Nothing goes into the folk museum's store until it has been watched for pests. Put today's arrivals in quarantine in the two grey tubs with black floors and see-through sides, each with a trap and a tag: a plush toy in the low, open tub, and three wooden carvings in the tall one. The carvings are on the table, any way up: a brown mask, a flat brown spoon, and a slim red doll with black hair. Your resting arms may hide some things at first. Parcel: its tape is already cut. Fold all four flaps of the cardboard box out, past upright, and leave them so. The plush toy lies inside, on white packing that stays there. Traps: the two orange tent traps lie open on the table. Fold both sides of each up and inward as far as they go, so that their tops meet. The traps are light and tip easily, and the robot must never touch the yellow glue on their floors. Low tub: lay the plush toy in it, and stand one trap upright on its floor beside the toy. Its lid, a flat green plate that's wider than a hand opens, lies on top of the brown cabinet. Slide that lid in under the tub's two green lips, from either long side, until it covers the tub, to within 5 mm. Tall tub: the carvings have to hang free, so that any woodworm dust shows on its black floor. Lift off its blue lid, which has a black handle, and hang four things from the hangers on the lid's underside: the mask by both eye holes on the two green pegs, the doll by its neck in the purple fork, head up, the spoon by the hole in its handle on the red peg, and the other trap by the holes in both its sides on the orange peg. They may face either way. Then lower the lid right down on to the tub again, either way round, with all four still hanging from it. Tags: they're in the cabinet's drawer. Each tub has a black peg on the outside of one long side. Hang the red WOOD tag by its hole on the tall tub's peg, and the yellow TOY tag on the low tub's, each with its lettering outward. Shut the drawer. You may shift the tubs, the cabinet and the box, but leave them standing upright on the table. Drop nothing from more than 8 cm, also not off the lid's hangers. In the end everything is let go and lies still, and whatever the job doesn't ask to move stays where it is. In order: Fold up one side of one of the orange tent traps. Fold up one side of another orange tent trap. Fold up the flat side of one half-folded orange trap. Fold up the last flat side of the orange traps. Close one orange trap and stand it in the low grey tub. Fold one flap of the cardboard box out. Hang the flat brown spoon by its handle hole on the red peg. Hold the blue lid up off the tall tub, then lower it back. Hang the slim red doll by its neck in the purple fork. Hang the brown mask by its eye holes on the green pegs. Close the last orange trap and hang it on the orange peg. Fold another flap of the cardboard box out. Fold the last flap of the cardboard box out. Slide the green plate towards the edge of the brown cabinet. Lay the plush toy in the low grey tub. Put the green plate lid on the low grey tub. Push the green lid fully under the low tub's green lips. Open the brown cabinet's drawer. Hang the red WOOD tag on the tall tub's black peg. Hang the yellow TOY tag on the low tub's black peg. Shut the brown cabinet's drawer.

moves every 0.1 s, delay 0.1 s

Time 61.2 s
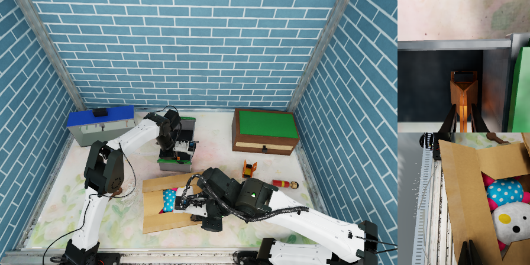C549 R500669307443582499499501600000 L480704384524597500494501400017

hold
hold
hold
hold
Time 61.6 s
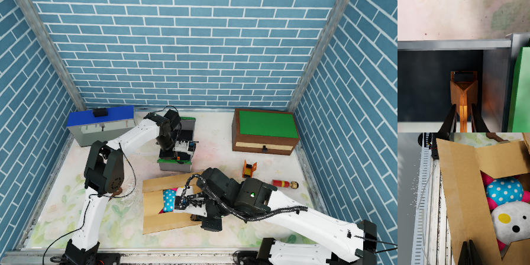C549 R500669307444583499499501600000 L480704384524597500494501400017

hold
R502489507 L500491500
R504478515 L500481500
R507459516 L500467503500500494500
R510444511500497502500 L501456508500500488500
R510458499499495501500 L492454502499496487500
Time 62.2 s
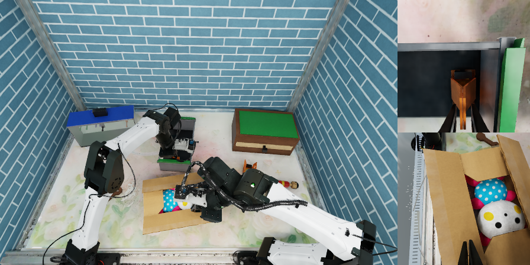C549 R500662314443582503504499600000 L480700384526597499494501400017

R510480492497495499500 L483453497499493488500
R509500488495495496500 L482459492499493491500
R507503491496496497500 L477474485497490496500
R504500493497496499500 L471490482495487501500
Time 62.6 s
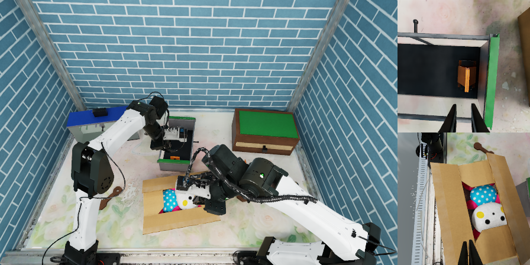C549 R501655314443582502502499600000 L474686385535593503502503400017

R503497494498497500500 L471501481493486503500
R503497495 L468507486494484505540
R501496497 L464510489495482507540
R500496499 L469511493497484508525
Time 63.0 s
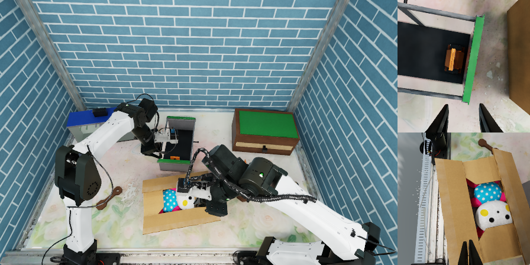C549 R502655312444583499499501600000 L464685376533595499516494402056

R500497500 L467511494498482509500
L465510494499481509500
L469509495500483508500
L467509494500483508500
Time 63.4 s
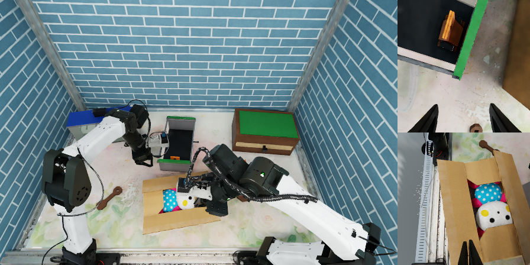C549 R502654312443582498499501600000 L454688371525597499533491406060

L465511493501482509500
L467512491500483509500
L466514489499483509500
L466515489499483510500
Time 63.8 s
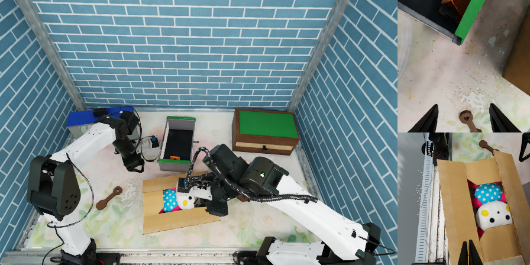C549 R502654312443582498499501600000 L445691367520598501546492411060

L465518487498484510500
L464518485498483511500
L465517485498484510500
L467516486498485510500
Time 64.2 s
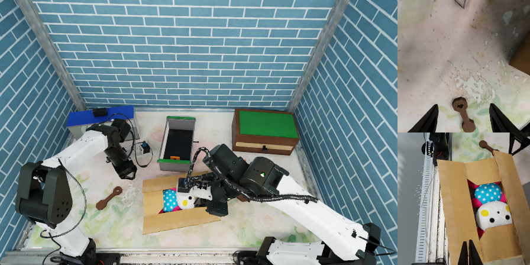C549 R502654312443582498499501600000 L434696359512599499561492421060

L474512491499488508500
L478510493500489508500
L481509494501491507500
L481508494501491507500
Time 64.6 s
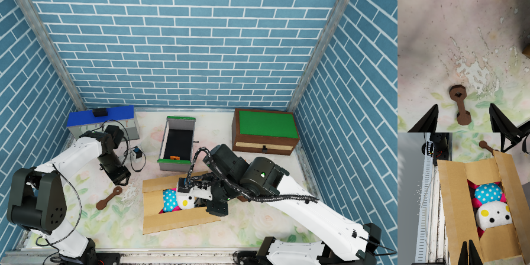C549 R502654312443582499499501600000 L428699355507600499569495428060

L483507495500492507500
L485506496500493506500
L486506497500494506500
L486506497500494505500
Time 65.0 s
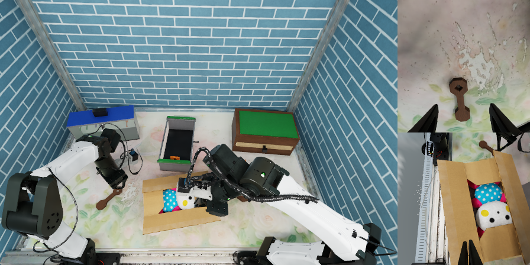C549 R502654312443582499499501600000 L425700353504600500573497432060

L487505497500494505500
L487506497500494505500
L490505498500496505500
L492504500499497504500
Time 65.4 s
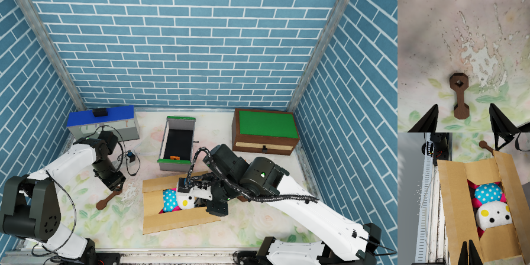C549 R502654312443582499499501600000 L423701351503600500576498435060

L493503501499498504500
L494503502499498504500
L494503502500498504500
L494503502500498504500
L495503502499499503500
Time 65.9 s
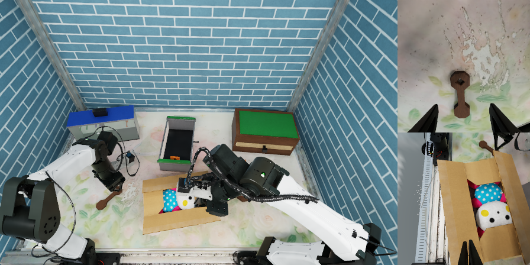C549 R502654312443582499499501600000 L422701351502600500577499436060

L496503501
L498503501
L499503501
L500502501
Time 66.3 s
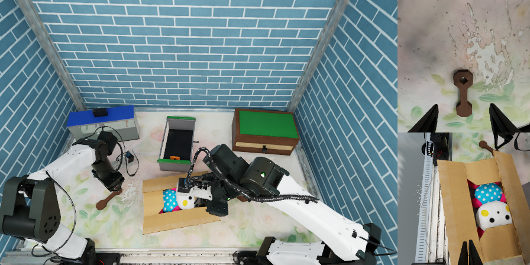C549 R502654312443582499499501600000 L421701351499600500577500437060

hold
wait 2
L501499502
hold
hold
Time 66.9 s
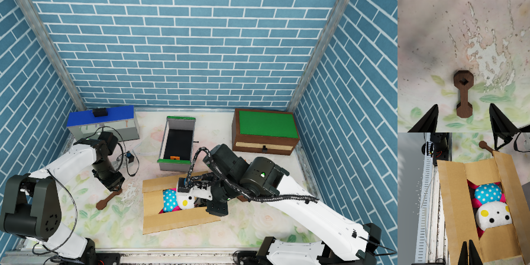C549 R502654312443582499499501600000 L421702351499600499577500437060

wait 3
L500511499
L499520499
L499522498
L499524496
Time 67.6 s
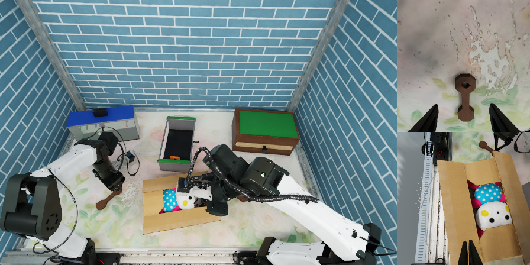C549 R502654312443582499499501600000 L421705352499600500577501437060

L499521497
L499520497
L499516497
L499514496
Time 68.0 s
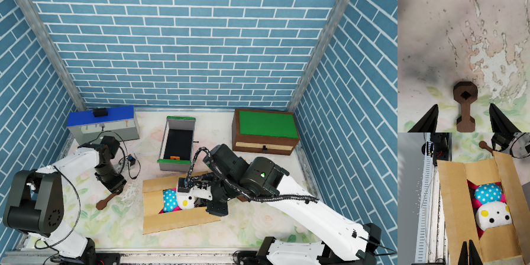C549 R502654312443582499499501600000 L421710352499600500578501437060

L499513496
L499514494
L499515494
L499515494
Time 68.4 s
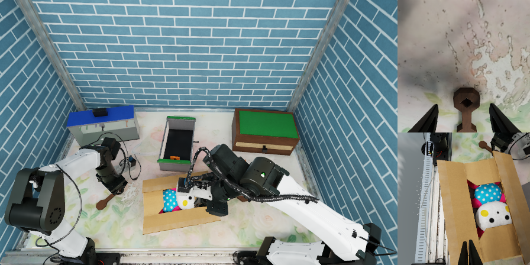C549 R502654312443582499499501600000 L421712352499600501578501437060

L499513494
L499509493
L499507493
L499506493
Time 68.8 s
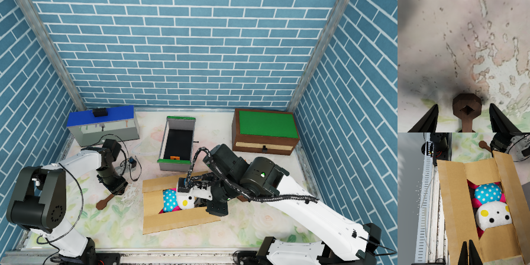C549 R502654312443582499499501600000 L421714353499600501578501437060

L499506492
L499506492
L499504493
L499502496
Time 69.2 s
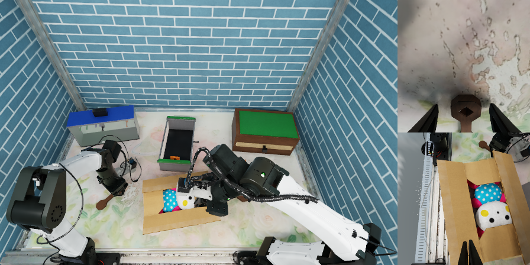C549 R502654312443582499499501600000 L421715351499600500578501437060

L500501498
hold
hold
hold
L500500500500500500460
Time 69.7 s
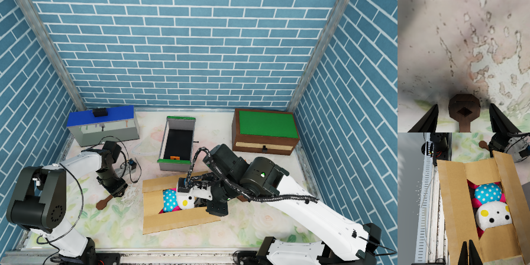C549 R502654312443582499499501600000 L421715351499600500578500437060

L500500500500500500460
L500500500500500500460
L500500500500500500468
L500500500500500500468
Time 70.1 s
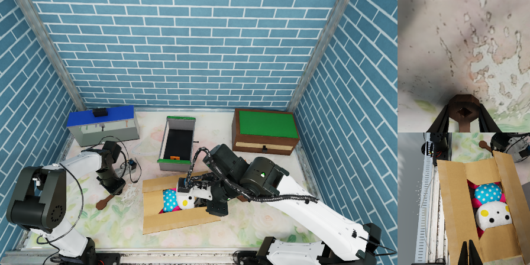C549 R502654312443582499499501600000 L421715351499600500578500437034

L500500500500500500468
R492496505498504506500 L500486500
R484492511496508513500 L501472500
R478488515494510518500 L512462506505498495490
R474483515493510522500 L523456514510497490490
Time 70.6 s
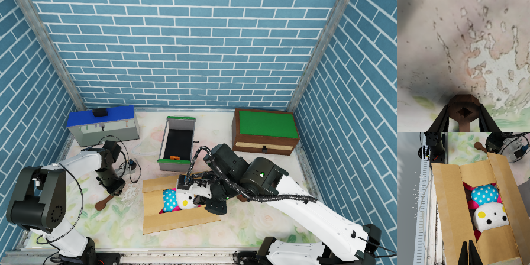C549 R501655315440580501504502600000 L421713350499600498578500437034

R477482509494507519500 L521465512510497490490
R477479509493506521540 L530471513511496486490
R476477510492506523540 L535474516513495483490
R477475512491507525540 L541469520516494479490
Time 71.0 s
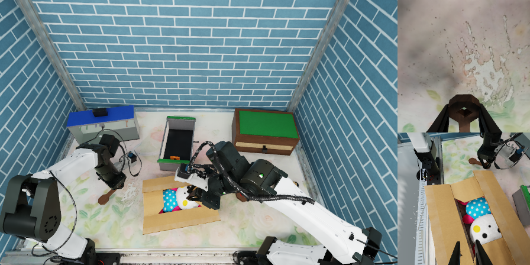C549 R496652320428570504513508599027 L426705354507600507579499439034

R477473511490506527535 L544466524518494476490
R480469509490505528527 L543464523518494474490
R484467508490503529510 L542464522517494473490
R488465506490502530500 L541459522517495473490
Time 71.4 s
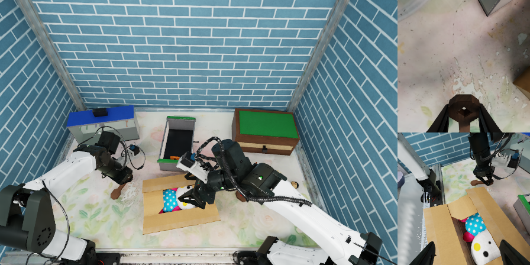C549 R491649325415552506521523595073 L437697359526594523582491443034

R491464504491500530500 L541455523518496472490
R492463504491498530500 L540450524519497472490
R492460505492497530500 L538447523519497472490
R493465502495496523500 L530455519515499478490
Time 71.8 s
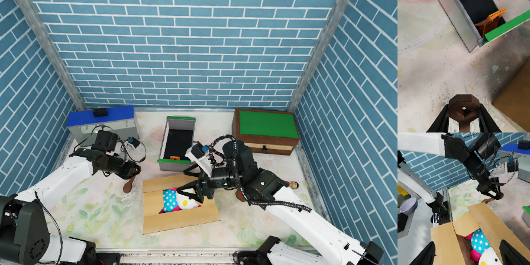C549 R490645328406533507519536591073 L445689364542584536582482445034

R493467502495494522500 L528452518515500478490
R494467503495492523500 L528448517516500477490
R495474504496493519500 L525451514515501479490
R497484502494491517500 L525444512516501478490
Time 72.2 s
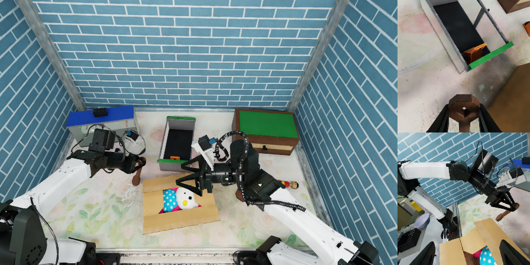C549 R489639331401514504510546588073 L451681368554572544580474446034

R500488498493489517500 L526440511517502477490
R502491497493490515500 L524445508516503480490
R501489496496492511500 L524440504516504478490
R500483494501494508500 L524436501516505477490
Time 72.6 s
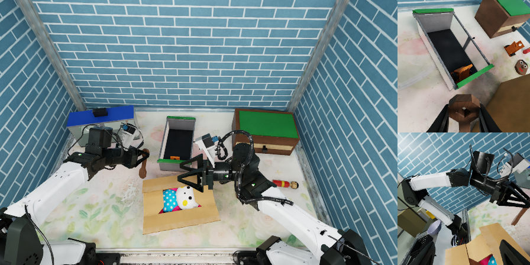C549 R489640332400501497498557582073 L456670370564556552575466444034

R500483494503495506500 L521441499514505479490
R500490496502497503500 L521438493515507478490
R500493498501498502500 L520436487514509476490
R500496499 L518443486513509479490
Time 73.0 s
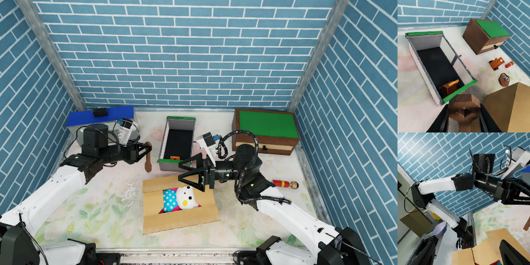C549 R489636331400496493492555583073 L460659370574541554568457440034

R500497500 L518441480513511479490
L518440475513513478490
L516446475512512481490
L518445470512514481490
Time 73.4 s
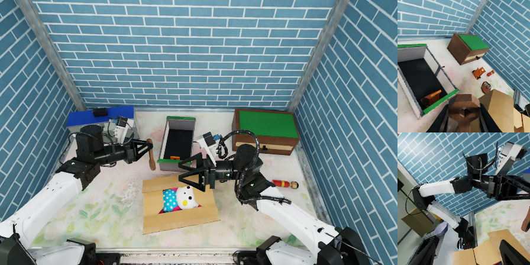C549 R489636331400496492491555583073 L463651366582527551557450435034

L519444466512516481490
L517447466511515483490
L517445464511516483490
L518444463511516483490
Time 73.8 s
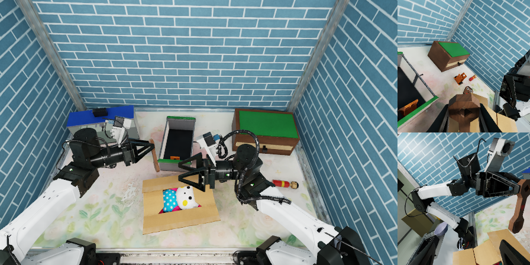C549 R489636331400496492491555583073 L468640358590511542540444428034

L518447463511516484490
L513456470510512488490
L509459473509511489490
L507462475509509490490
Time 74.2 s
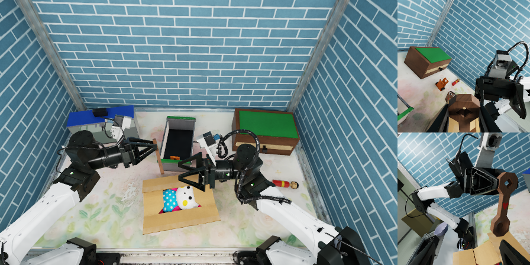C549 R489636331400496492491554584073 L472632351595500532526442423034

L507463475509509491490
L506465476509508492490
L505468478509507493490
L504470480509507493490
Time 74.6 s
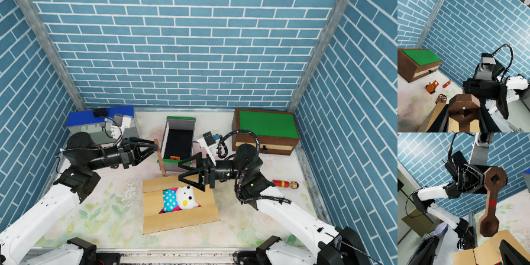C549 R489636331400496492491554583073 L474628347596495527519441422034

L503470481509506493490
L502470482509505493490
L502471482509505494490
L502472482509505494490
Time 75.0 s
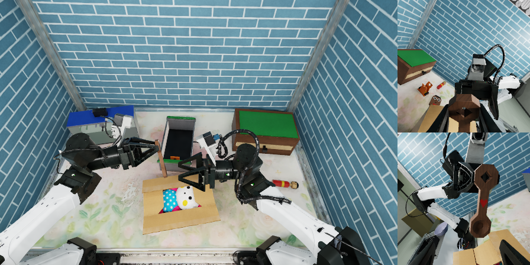C549 R489636331400496492491555583073 L476625345597492522514440421033

L501474483509504495490
L500475485510504495490
L499476487510503495490
L499477488509503496490
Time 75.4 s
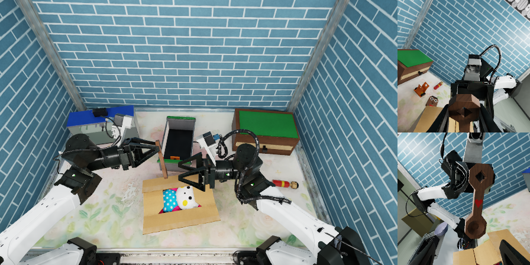C549 R489636331400496492491555583073 L476624344597491521511440420033

L499478488509502496490
L499479489508502496490
L499480490508502497490
L499484493506501497490
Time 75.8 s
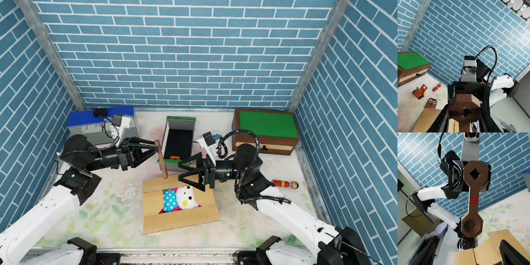C549 R489636331400496492491555583073 L476622342597488519509443418033

L500489496504501498490
L500494498
L500497500
hold
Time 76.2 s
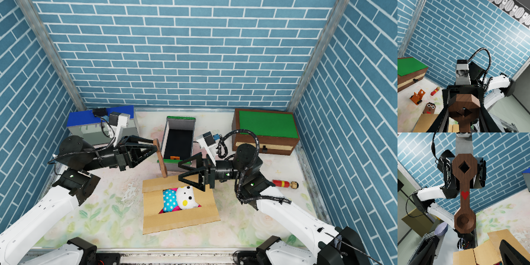C549 R489636331400496492491555583073 L476618340597485517507447415034

hold
L500502501
L500502501
L500502501
L500502501
L500502501
L500502501
L500502501
L500502501
L500502501
L500502501
L500502501
L500502501
R491499499
R484498497502501500500
R483498498
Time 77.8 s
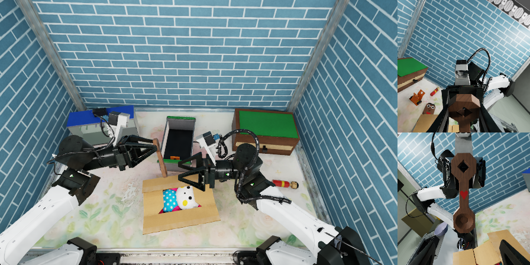C549 R488635331400496492491554584073 L476618340597485517507447416034

R483500498
R485502502
R486502501
R490503501
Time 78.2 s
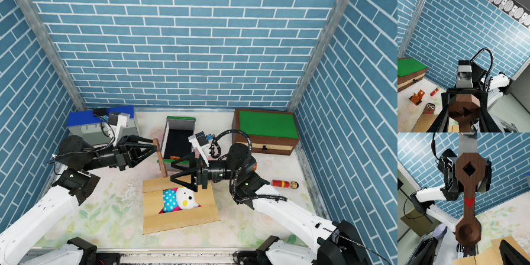C549 R483635330400496492491553584073 L476618340597485517507447416034

R491502501
R491501500
R489501499
R488501499
